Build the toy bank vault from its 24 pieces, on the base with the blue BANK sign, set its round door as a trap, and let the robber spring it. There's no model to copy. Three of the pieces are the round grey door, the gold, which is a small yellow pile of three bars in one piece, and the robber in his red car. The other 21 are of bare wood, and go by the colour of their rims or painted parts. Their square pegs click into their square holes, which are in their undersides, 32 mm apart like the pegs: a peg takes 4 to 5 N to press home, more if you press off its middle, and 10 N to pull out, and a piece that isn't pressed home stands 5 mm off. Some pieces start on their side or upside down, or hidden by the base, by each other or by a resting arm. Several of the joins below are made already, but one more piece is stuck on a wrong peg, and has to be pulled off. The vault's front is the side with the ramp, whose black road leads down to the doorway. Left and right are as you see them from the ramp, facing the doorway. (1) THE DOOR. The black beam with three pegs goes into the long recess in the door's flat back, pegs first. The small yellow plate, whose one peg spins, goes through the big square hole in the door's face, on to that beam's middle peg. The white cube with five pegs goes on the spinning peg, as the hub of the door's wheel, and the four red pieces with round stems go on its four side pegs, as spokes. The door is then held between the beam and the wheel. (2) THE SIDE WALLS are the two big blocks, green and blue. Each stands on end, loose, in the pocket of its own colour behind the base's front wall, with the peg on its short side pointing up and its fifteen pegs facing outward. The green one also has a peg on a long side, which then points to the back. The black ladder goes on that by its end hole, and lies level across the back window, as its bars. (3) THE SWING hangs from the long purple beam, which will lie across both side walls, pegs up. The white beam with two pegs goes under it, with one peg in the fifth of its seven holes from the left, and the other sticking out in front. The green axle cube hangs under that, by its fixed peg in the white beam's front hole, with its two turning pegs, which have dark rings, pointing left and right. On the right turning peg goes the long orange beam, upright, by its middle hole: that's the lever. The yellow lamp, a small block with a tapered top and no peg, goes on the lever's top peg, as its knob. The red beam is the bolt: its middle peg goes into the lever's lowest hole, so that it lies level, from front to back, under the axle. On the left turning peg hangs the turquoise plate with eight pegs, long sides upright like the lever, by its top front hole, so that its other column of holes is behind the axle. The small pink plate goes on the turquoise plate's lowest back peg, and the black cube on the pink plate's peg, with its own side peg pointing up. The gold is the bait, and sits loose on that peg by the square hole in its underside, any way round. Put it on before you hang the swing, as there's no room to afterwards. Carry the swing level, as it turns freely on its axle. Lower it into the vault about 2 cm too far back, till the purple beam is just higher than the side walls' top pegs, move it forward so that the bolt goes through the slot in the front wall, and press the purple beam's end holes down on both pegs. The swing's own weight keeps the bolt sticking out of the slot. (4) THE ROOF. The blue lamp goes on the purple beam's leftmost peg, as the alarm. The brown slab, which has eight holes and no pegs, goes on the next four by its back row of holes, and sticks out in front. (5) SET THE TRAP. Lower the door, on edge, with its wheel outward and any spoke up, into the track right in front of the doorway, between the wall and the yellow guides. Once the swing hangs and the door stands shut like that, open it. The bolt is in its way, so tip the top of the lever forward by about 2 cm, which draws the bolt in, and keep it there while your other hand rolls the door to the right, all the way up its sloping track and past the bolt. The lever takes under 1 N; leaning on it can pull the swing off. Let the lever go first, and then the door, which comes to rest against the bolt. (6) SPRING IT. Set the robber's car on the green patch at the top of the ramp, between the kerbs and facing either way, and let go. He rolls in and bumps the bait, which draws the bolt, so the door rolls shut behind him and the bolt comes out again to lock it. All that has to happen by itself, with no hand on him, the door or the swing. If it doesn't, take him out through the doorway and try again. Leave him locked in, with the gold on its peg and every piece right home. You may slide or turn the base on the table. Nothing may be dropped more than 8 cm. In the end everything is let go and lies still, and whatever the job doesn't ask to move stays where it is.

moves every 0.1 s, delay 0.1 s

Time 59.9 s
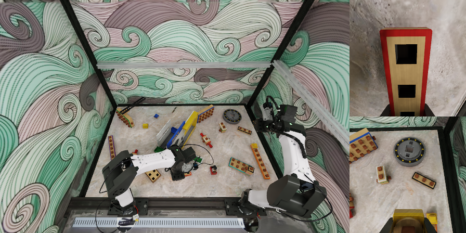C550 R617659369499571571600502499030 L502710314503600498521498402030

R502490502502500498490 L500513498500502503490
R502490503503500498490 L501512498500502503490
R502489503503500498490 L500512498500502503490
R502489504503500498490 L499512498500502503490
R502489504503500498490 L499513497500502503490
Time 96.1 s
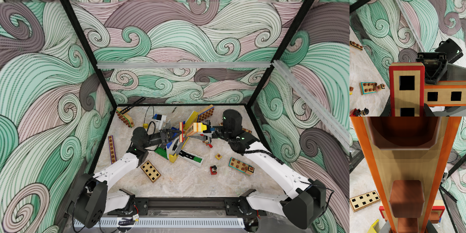C550 R516637340402517511502454589031 L508645344597491523502411455030

L501501499
L501501499
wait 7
L501500499
L502499498
L502499497
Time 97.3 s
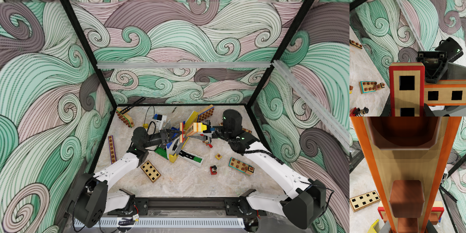C550 R516637340402517511502454589031 L509645343597491522501411455030

L502499497
L501499498
hold
L498499501
L498499502
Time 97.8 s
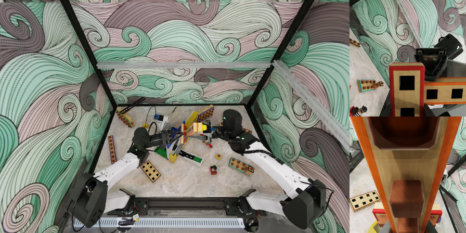C550 R516637340402517511502454589031 L510645342598491520501411455030

L498499501
L498499501
L498499501
L498499501
L498499501
L498499501
L498499501
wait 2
L500502501
hold
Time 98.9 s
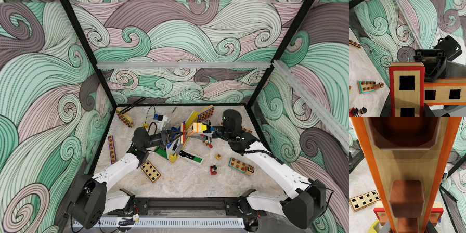C550 R516637340402517511502454589031 L509644342597491521501411455030

hold
hold
hold
L501501500
L502501501
L502501501
L501502501
L501501501
L501501501
L501501501
L501501501
L501501501
L501501501
L501501501
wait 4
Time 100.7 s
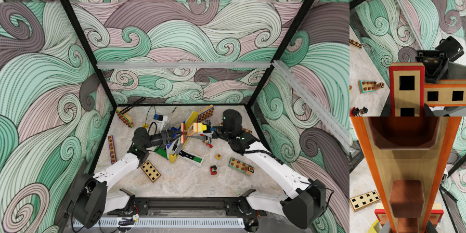C550 R516637340402517511502454589031 L510645342597491522502411455030

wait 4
L502500499
L504500499
L505500499
L505499500
R499499499 L505500499500500500490
R498498498500498501490 L505500498500501500490
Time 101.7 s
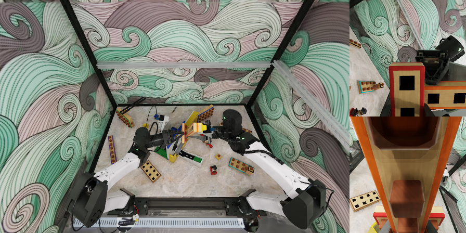C550 R516637340402517511502454589031 L511645342597491521501411455030

R497498496 L505501496499502501490
R496497495501497501490 L507502495
R496496494501496502490 L508502494499503501490
R495495492502495502490 L509503493499504501490
R494494491502494502490 L509504493498505501490
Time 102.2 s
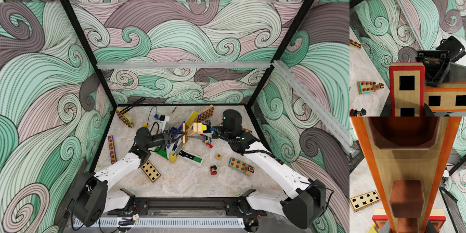C550 R516637340402517511502454589031 L512645342597491522502410455030

R493493489502493503490 L509504492498505501490
R493493489502493503490 L508504491498505501490
R493493489502493503490 L508504491498505501490
R495495491502494502490 L506503493499504501490
R496496493501496502490 L505502495499503501490
R497497494501496502490 L504501496499502501490
R498498497501498501490 L502500497500501500490
R500499499500499500490 L501499499500500500490
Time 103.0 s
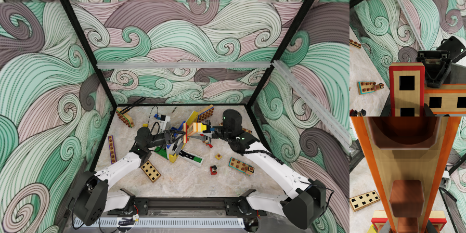C550 R516637340402517511502454589031 L512645343597491522502410455030

R501500500 L500499500
hold
hold
hold
hold
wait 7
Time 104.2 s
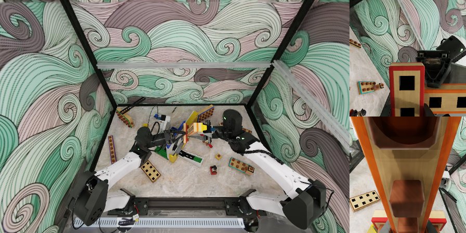C550 R516637340402517511502454589031 L513645342597491521502411455030

hold
hold
hold
hold
L500499500500499500523
L500499500500499500523
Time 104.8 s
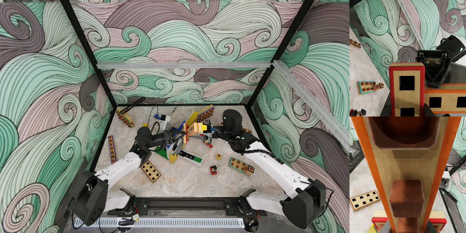C550 R516637340402517510502454589031 L513645342597491521502411455031

L500499500500500500521
R500498503
R500498503501503500490 L500503499
R500498504501503500490 L500504499
R500498504501503500490 L500504499
R500498504501503500490 L500504499
R500498504501503500490 L500504499
R500498504501503500490 L500503499
R500498504501503500490 L500504499
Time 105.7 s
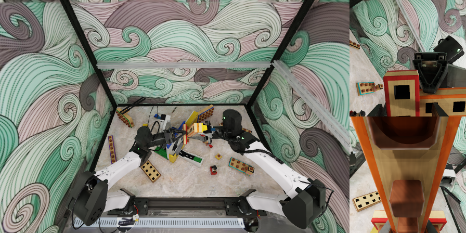C550 R516637339402517509500455589031 L513644343597491521501411455052

R500498503 L500504499
R500497501 L500503499
R499497500 L500503499
R500497500 L500504499
R500497499 L500504499
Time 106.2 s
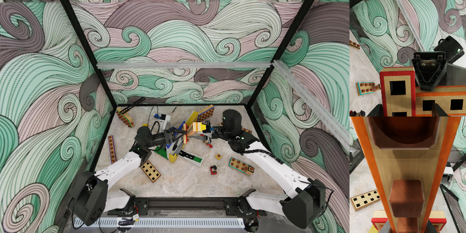C550 R516638340402518511502455590031 L513644343597491521501411455052

R500497499 L500504499
R500496499 L500504499
R500496499 L500504499
R499500498500501499490 L493504498
R499504496499502496490 L486504497
R500510494496503492490 L475504494
R502515492495505489490 L467503492
R503521491493507486490 L460503495
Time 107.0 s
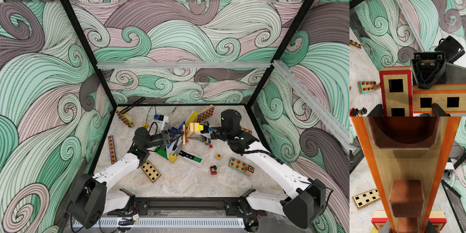C550 R515640339404524513502459591031 L507644342597491523502411454052

R505526489492509483490 L458504497499502500500
R506528488491510481490 L463506511
R507528488491511480490 L470506520499503500500
R508521492494509484490 L483504515499504500500
R508522492493509484490 L486501519500503500500
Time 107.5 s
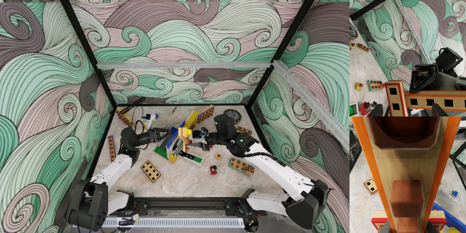C550 R515649335412543517502468595031 L494646347596491525503410456052

R509524491491510483490 L486495522503503500500
R507528488490511480490 L483497528504501500500
R507532488488512478490 L482502529
R508536490487513477490 L483503523
R510539491487514476490 L483502521502500500500
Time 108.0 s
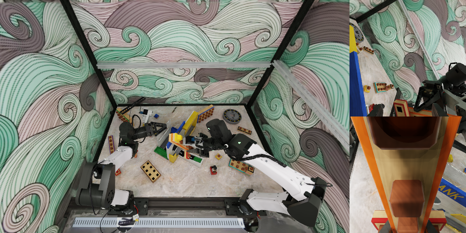C550 R515658330427566520506477597031 L488649358597491524503410456052

R511538490487514476490 L488499513
R511536489488514476490 L493498506
R511534488488514477490 L496497502
R512534488488514477490 L496498503
R512534487488514477490 L496498503
